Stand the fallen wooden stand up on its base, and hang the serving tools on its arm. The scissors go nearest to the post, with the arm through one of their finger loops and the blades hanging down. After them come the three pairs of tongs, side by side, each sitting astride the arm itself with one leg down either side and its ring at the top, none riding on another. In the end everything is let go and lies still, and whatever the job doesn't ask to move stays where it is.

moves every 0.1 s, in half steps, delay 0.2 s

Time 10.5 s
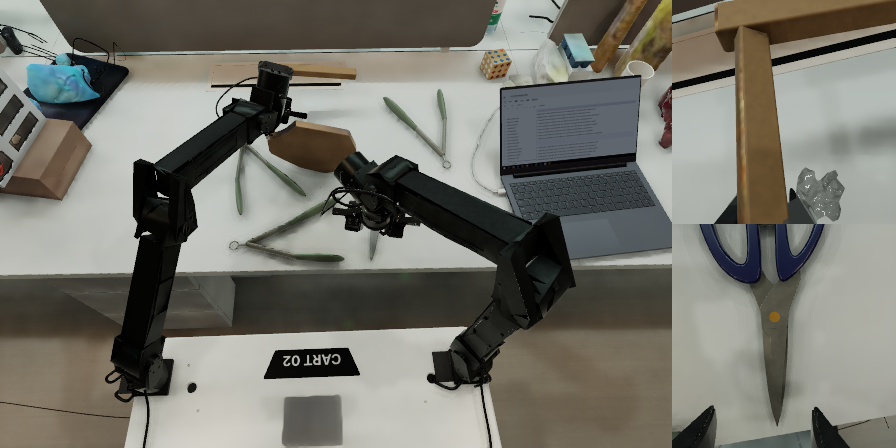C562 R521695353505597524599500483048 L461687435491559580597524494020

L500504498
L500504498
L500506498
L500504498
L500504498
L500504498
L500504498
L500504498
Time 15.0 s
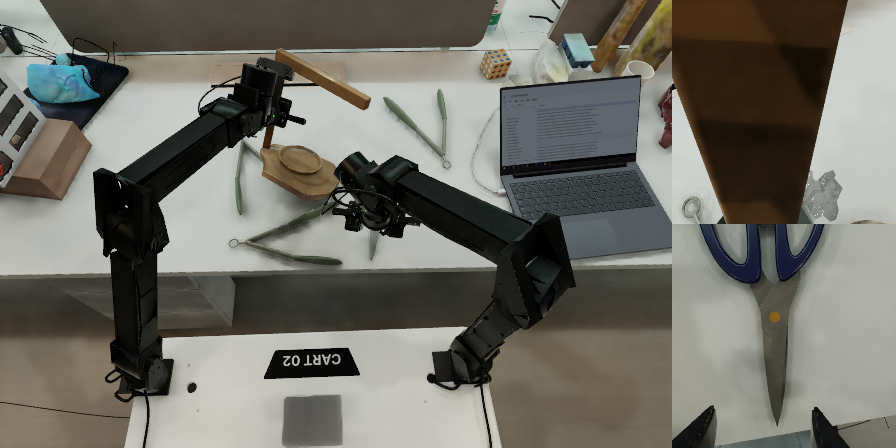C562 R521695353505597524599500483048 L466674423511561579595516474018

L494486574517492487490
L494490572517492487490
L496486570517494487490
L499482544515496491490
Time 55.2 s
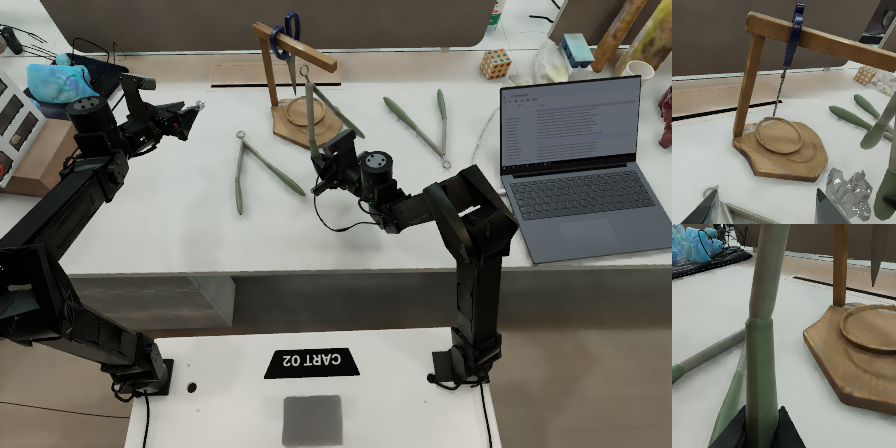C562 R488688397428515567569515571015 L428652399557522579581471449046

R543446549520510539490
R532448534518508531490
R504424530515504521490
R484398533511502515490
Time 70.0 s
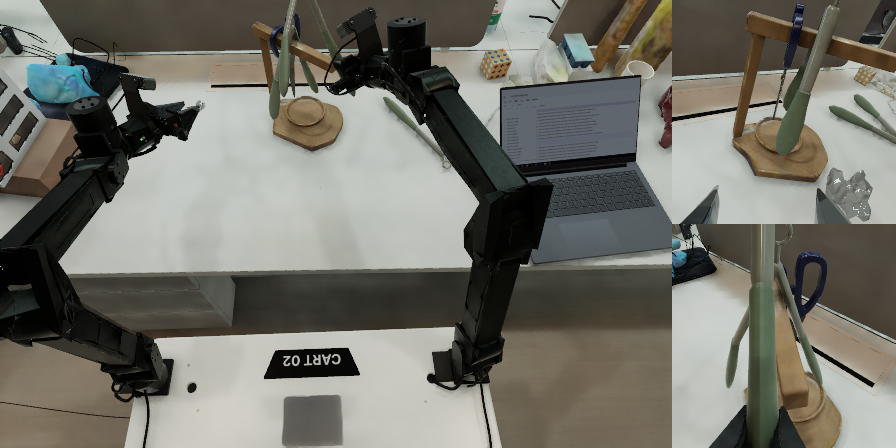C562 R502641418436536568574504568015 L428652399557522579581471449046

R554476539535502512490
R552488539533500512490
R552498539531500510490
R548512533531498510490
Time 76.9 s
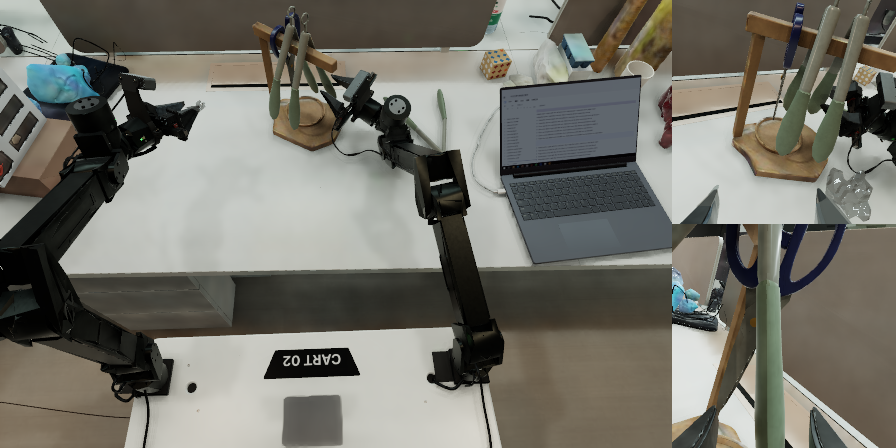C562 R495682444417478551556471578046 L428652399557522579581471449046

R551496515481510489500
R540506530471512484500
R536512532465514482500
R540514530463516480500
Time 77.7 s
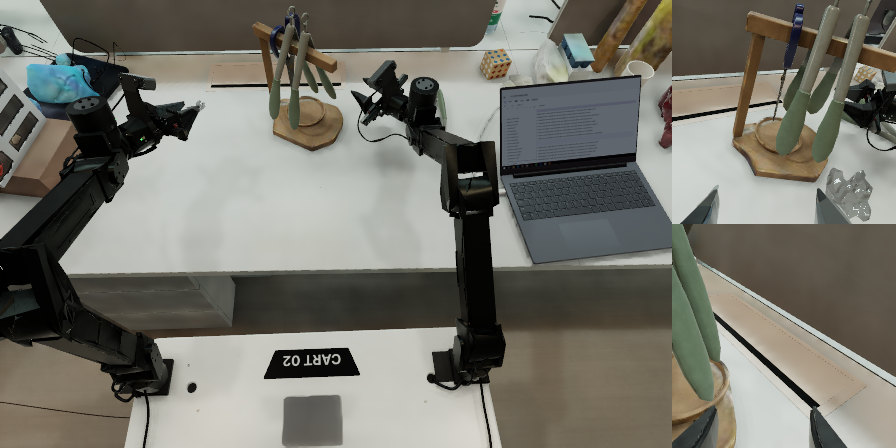C562 R515687450425511566564486575046 L428652399557522579581471449046

R553510487465512476500
R557512481465514476500
R563514476465514476500
R566516470467514478500
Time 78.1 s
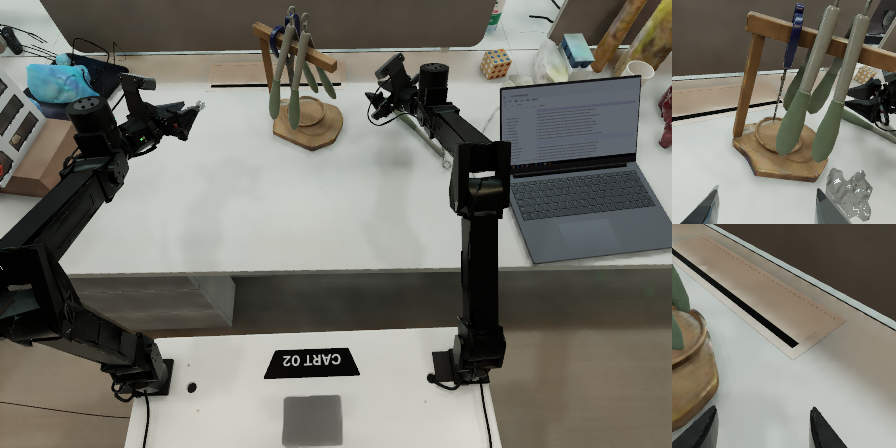C562 R523690450434533567569492572046 L428652399557522579581471449046

R566518466467512480500
R560514467473510482500
R550508471479508485500
R540504474483506487500
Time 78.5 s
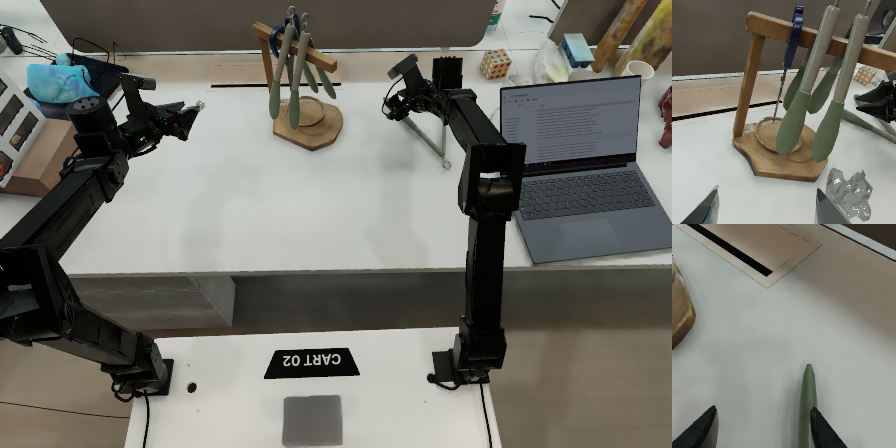C562 R535694446446556563575497566046 L428652399557522579581471449046

R527500478486504491500
R521498479488504493500
R519494483492502496500
R515492487494502496500
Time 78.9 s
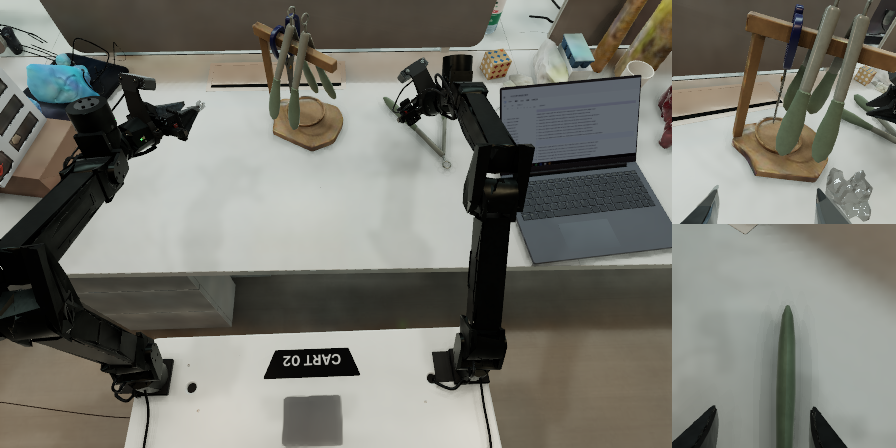C562 R545697441456569558579499562046 L428652399557522579581471449046

R513490489496502496500
R513492489494502498500
R513492489494500498500
R513494489494500498500
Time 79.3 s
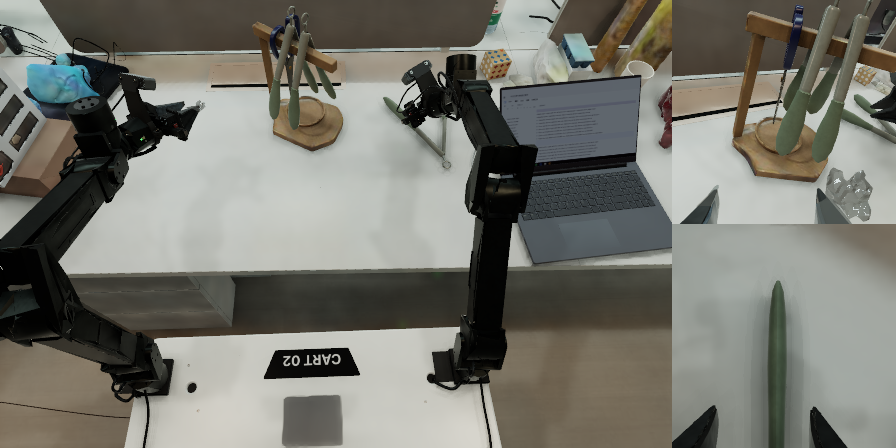C562 R547698440459572556580499560046 L428652399557522579581471449046

R507498490
R502498492
R500496494
R496496494
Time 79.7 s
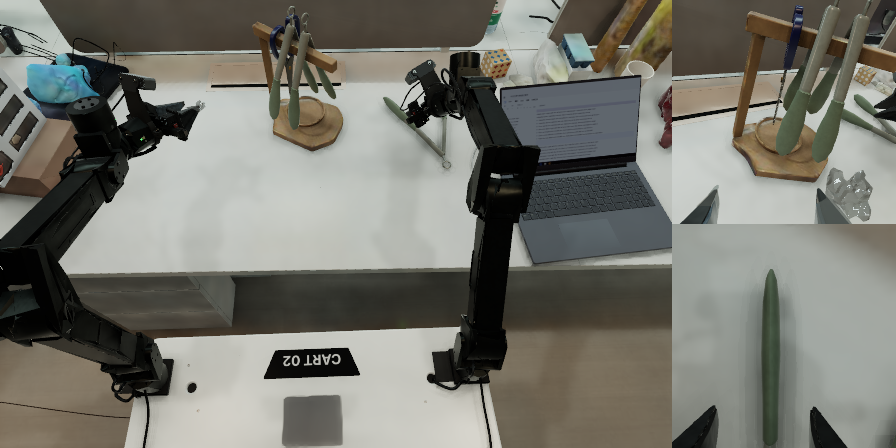C562 R550697439461574554581499559046 L428652399557522579581471449046

R496496494
R496496494
R496496496
R498494498
R498494498
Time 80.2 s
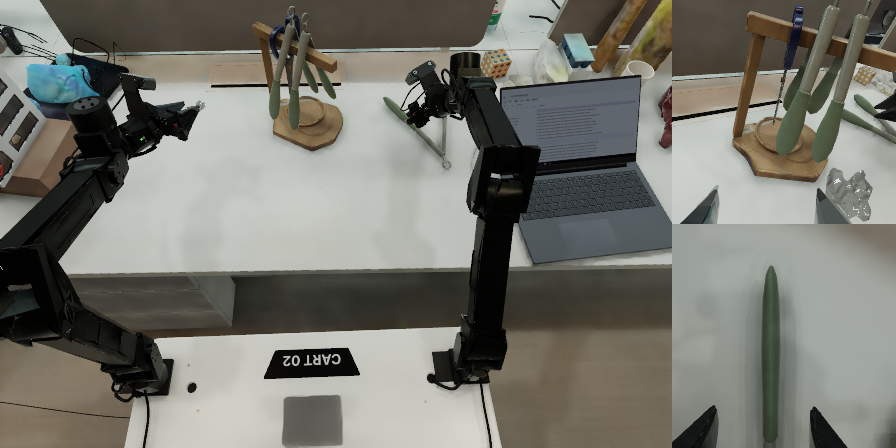C562 R550698438461575554581499559046 L428652399557522579581471449046

R498496500
R498496500
hold
hold
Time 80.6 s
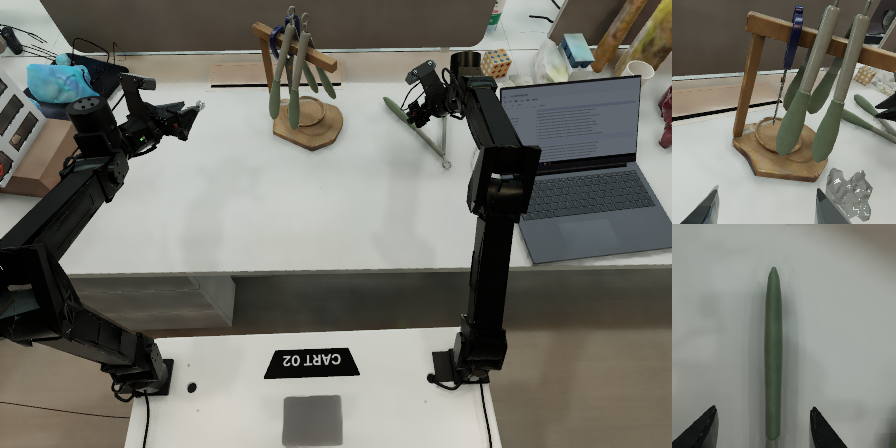C562 R550697438461575554580499560046 L428652399557522579581471449046

R489520517
R482538531
R485538523
R487542519
R491532526
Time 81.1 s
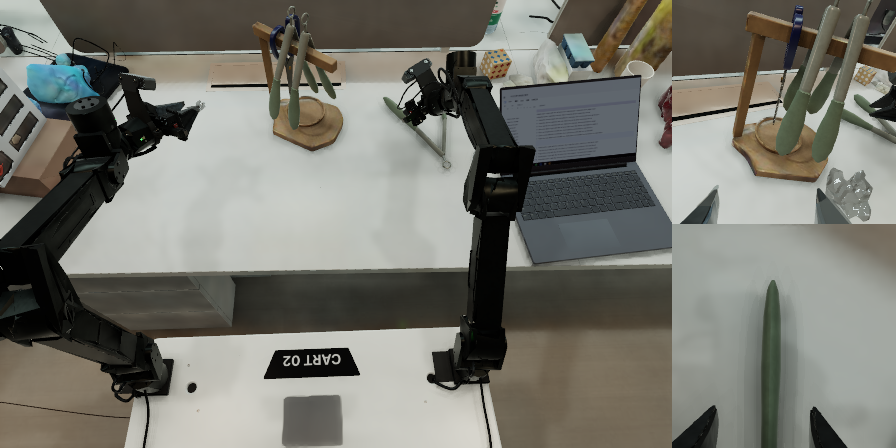C562 R547700441460574554579499561046 L428652399557522579581471449046

R491536524
R491536518
R495530516
R497524514
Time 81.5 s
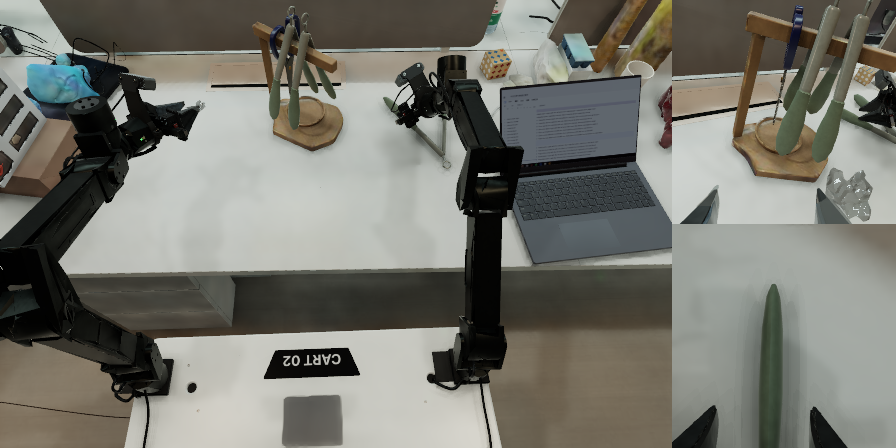C562 R545705445460574554579499561046 L428652399557522579581471449046

R497524510
R496524508
R496524508
R498524508
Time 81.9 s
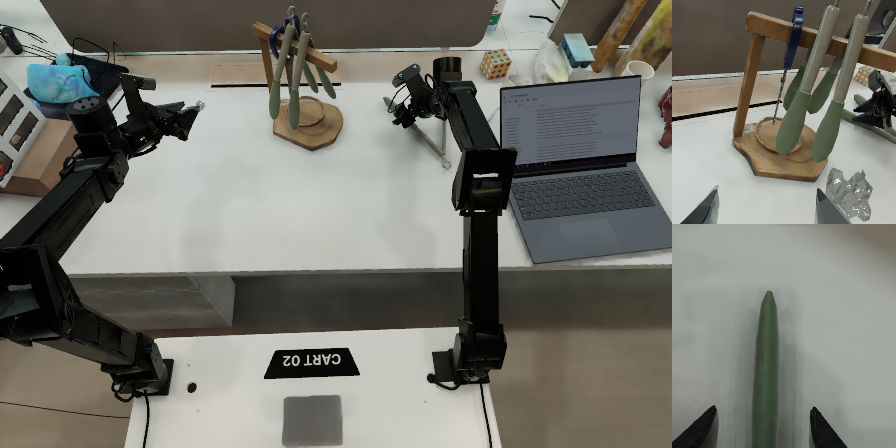C562 R543707447460574554579499561046 L428652399557522579581471449046

R500520506
R502516502
R502514500
R502514500
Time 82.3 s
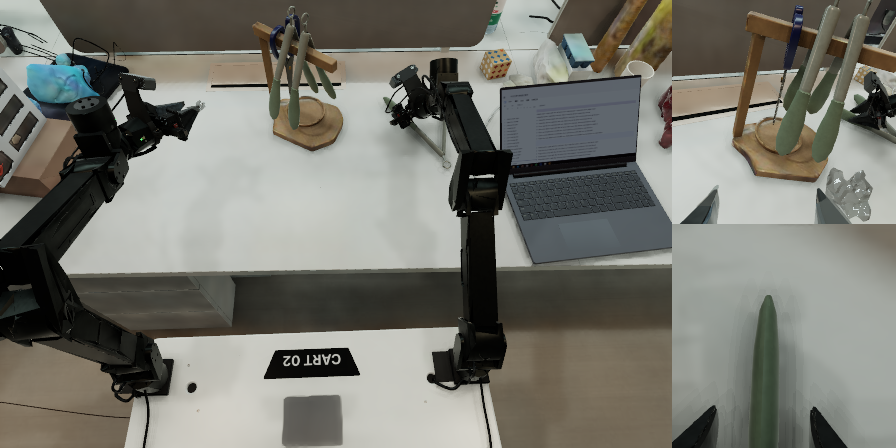C562 R543709449460574554579499561046 L428652399557522579581471449046

R502512500
R502512500
R502510500
R502506500
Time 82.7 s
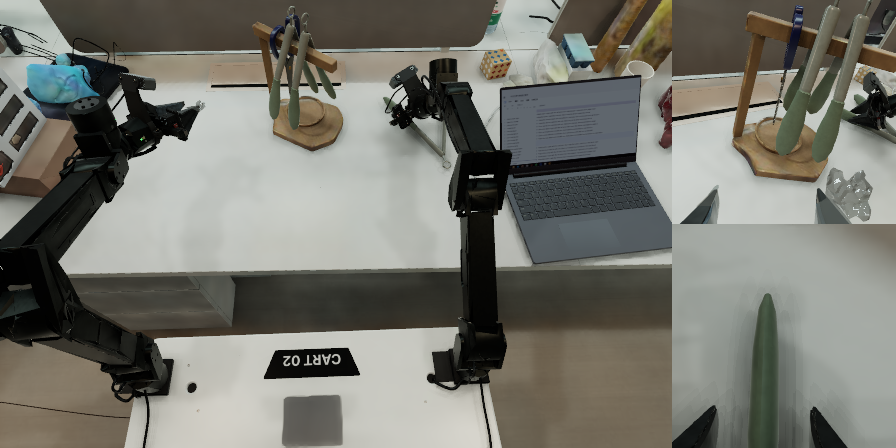C562 R543710449460574554580499561046 L428652399557522579581471449046

hold
hold
hold
R500500500500500500460
R500500500500500500460
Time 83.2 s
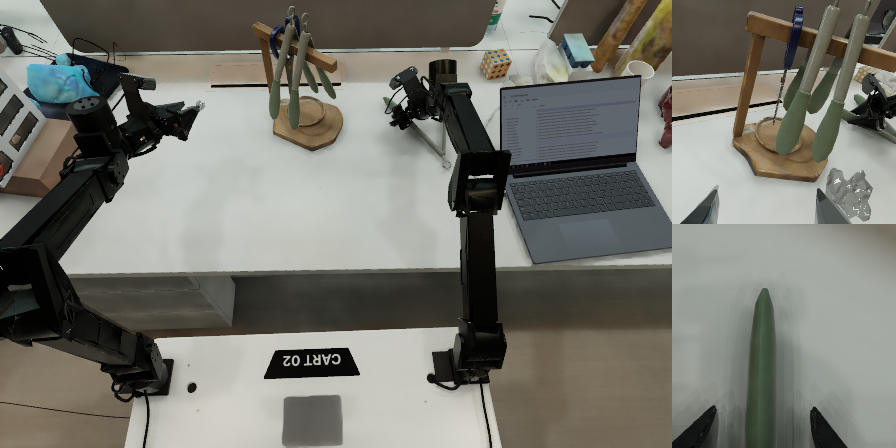C562 R543711449461575554580499560046 L428652399557522579581471449046

R500500500500500500469
R500500500500500500487
R500500500500500500486
R500500500500500500486
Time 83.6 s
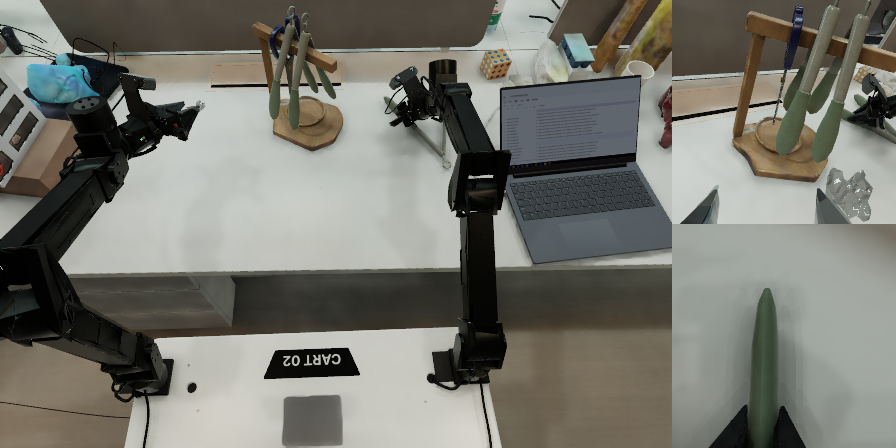C562 R543711449461575554580499560015 L428652399557522579581471449046

R500476498
R500450498
R498422492498510508490
R495410486491520516490
R491416481487528521490
R487420481489532525490
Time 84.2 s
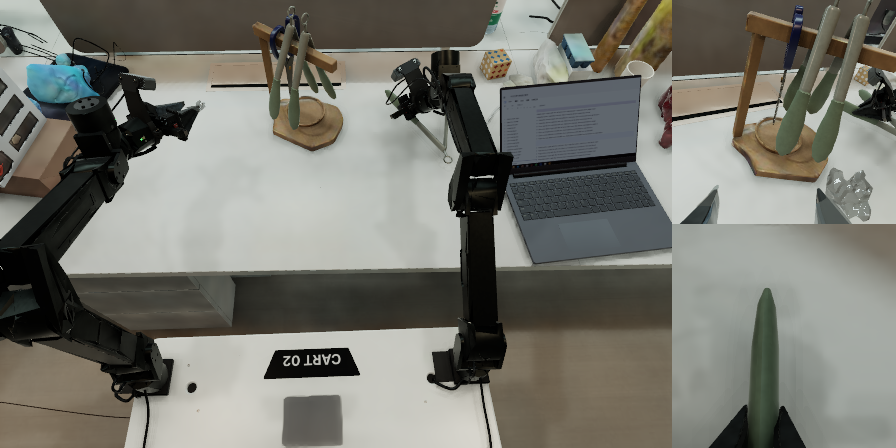C562 R543703448461575553582503557015 L428652399557522579581471449046

R483434481486532527490
R483440483486532527490
R481446483486532527490
R481446483488532527490
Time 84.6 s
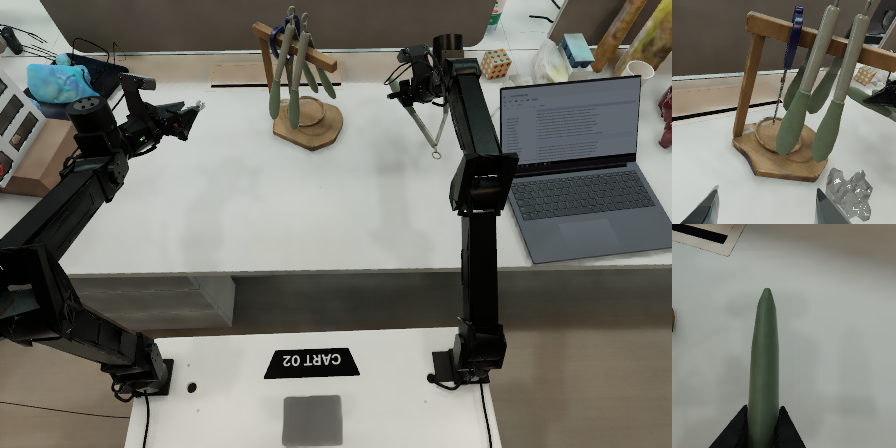C562 R540691444460574554590521538015 L428652399557522579581471449046

R479448485488532527490
R479448487490534527490
R477450487490532529490
R477450489490532529490
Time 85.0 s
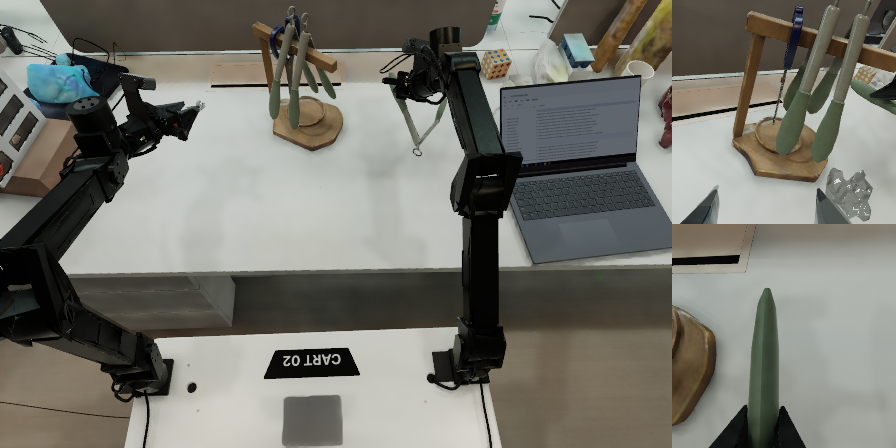C562 R537684441459574554591538516015 L428652399557522579581471449046

R477452489490532529490
R477456489488532529490
R475458489490530529490
R477462489490530531490
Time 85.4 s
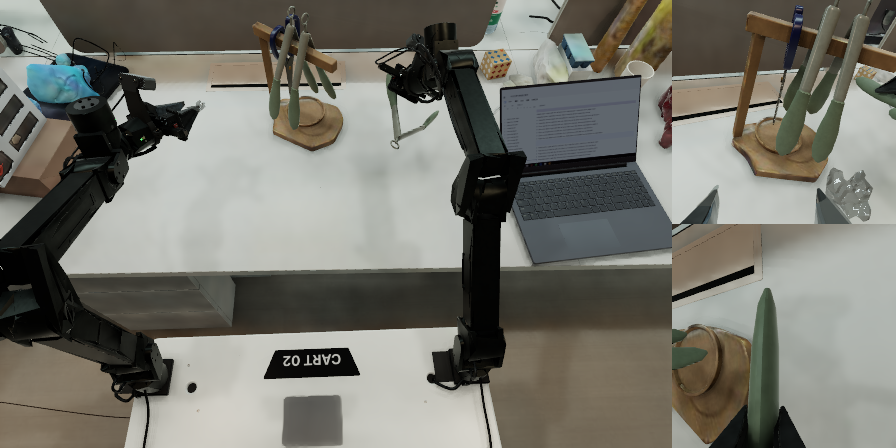C562 R532678438458572555584554493015 L428652399557522579581471449046

R477462489490530531490
R476462491490530531490
R474464491488530531490
R476468491488530531490
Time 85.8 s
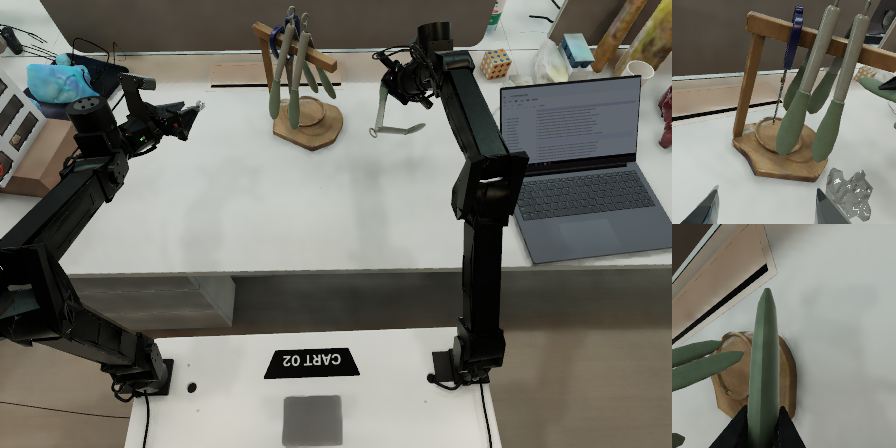C562 R528674435456570557569566472015 L428652399557522579581471449046

R479472489488530531490
R478472491488530531490
R480474493488530531490
R480476493488528531490
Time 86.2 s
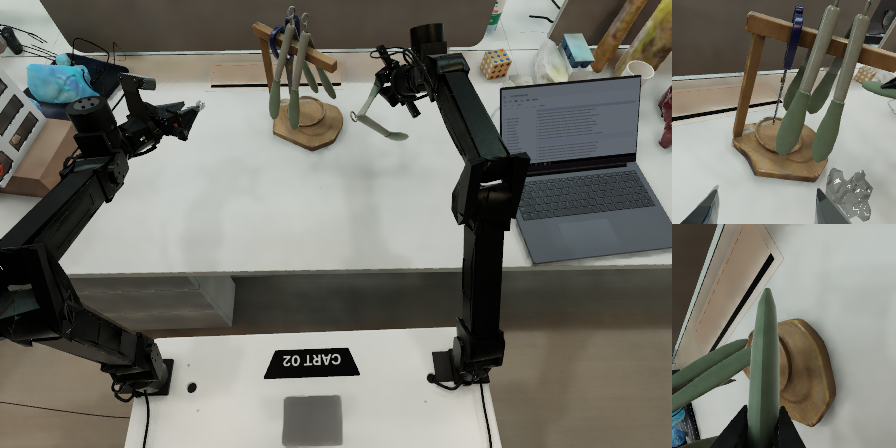C562 R524672432455568557552573455015 L428652399557522579581471449046

R482480495488528531490
R482480495488528531490
R484484495488528531490
R486486495488528531490
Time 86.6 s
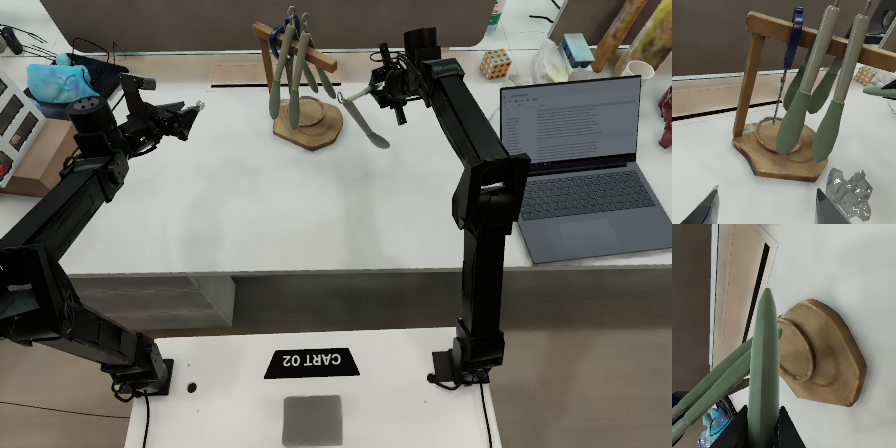C562 R520672430453566559525574437015 L428652399557522579581471449046

R488488499488528531490
R488490499486528531490
R490494499486528531490
R492496500486528531490
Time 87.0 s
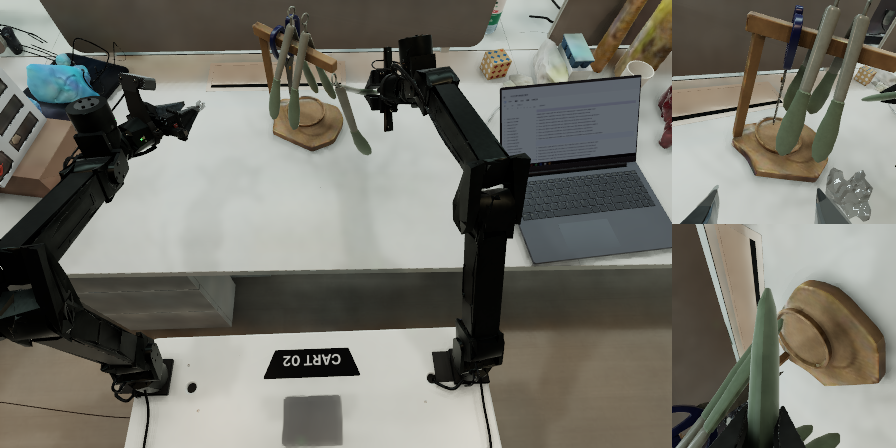C562 R517673429452564560503569428015 L428652399557522579581471449046

R494498502486528531490
R496498502486528529490
R498502502486528529490
R500504504484528529490
